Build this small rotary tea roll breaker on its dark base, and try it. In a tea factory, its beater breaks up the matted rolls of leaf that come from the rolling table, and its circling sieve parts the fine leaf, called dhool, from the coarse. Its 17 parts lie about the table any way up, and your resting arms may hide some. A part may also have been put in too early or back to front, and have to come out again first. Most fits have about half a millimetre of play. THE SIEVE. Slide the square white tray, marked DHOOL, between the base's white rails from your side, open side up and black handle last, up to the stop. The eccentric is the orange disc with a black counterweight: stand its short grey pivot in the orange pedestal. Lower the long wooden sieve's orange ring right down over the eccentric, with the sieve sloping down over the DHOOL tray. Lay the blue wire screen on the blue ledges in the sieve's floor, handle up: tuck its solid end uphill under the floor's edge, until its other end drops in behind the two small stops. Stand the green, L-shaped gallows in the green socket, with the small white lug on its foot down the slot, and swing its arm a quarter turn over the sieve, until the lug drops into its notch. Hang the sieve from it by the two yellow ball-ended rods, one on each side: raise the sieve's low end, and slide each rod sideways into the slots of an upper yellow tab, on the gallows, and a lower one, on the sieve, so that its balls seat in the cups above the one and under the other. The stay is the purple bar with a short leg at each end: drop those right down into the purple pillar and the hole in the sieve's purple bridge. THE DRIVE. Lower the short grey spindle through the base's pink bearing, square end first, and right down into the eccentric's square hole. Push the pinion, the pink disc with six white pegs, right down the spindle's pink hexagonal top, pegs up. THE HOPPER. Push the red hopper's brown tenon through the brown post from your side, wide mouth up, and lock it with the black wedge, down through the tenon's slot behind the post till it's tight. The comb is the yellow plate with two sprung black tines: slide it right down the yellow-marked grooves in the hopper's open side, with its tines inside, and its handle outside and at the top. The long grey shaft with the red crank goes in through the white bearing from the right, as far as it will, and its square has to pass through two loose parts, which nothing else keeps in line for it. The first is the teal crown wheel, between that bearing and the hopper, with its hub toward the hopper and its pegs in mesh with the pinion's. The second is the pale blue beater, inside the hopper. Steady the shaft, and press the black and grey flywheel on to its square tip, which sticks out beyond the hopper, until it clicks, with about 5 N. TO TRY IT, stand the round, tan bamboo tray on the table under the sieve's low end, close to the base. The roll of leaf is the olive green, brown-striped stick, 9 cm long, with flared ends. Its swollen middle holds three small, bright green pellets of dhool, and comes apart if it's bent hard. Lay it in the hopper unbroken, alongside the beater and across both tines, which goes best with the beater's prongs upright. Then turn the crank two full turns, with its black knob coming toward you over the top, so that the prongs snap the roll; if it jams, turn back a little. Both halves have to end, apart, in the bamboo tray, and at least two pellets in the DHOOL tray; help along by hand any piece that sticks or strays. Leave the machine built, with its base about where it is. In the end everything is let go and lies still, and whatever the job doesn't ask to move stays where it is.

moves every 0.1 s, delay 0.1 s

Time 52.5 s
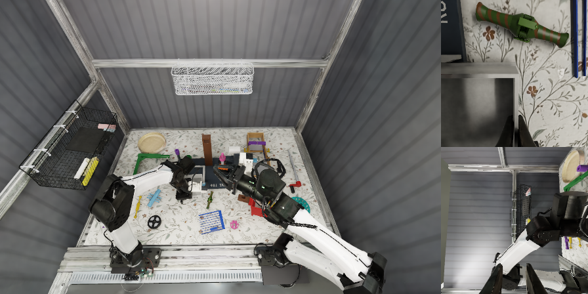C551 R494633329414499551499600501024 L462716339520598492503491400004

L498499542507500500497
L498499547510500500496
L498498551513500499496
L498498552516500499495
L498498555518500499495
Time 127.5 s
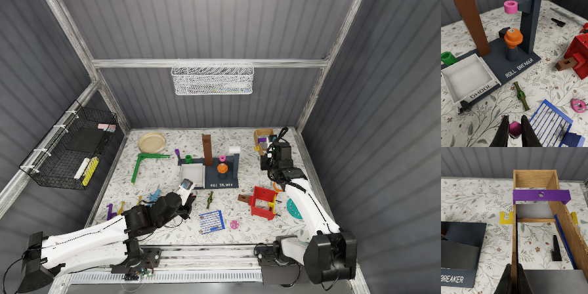C551 R554670368490561579599503510005 L471681326548557567581500442012

R506467455507489495497
R504474453506488495497
R500479466505489495497
R499466473505486494497
R498453479505482494497
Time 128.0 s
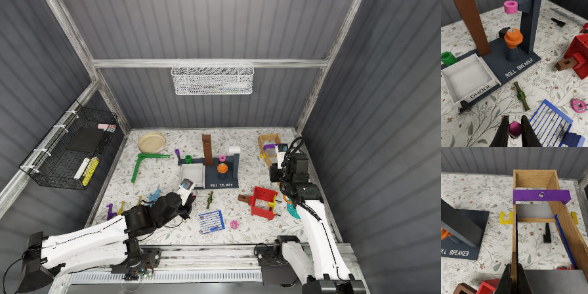C551 R558666352487561578599503514005 L471681326548557567581500442012

R496431485506477494497
R492411491509474494497
R486426495510476494497
R479436492509475494497
R476444487505475495497
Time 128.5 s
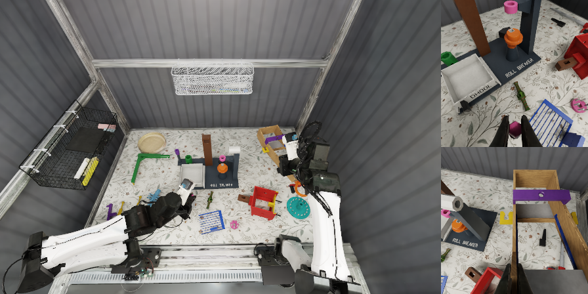C551 R559647351476561575595501530005 L471681326548557567581500442012

R472438487504474495497
R469431488507473495497
R460434484507471495497
R451441481506469496497
R445455480504470497497
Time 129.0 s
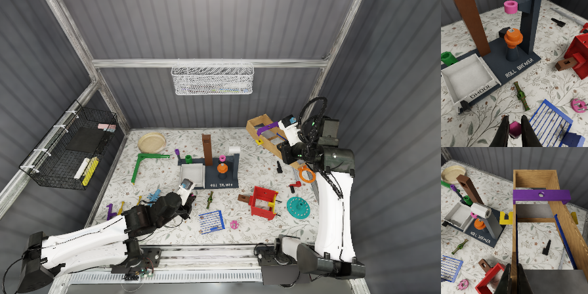C551 R552629352463564567587499549005 L471681326548557567581500442012

R445467478503472497497
R448473478503474497497
R451480480504477497497
R455484484506480498497
R460489485507482498497
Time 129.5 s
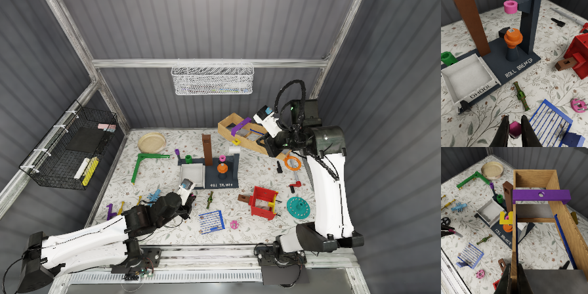C551 R529622349445568549567501574005 L471681326548558567581500442012

R469487489507486499497
R475486492508489500497
R480485494509491501497
R482484494510491501497
R484483495511492502497
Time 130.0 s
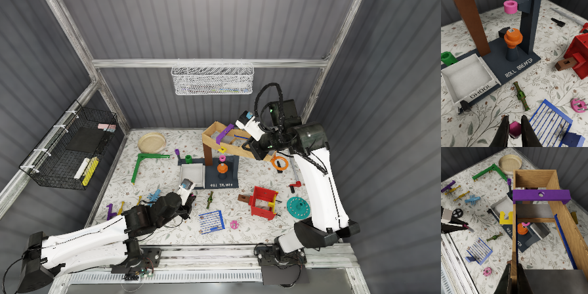C551 R519625347442571540558502581005 L471681326548558566581500442012

R486485497510492502497
R487485498510493502497
R488484497510493502497
R487484498510492502497
R487485498509492503497
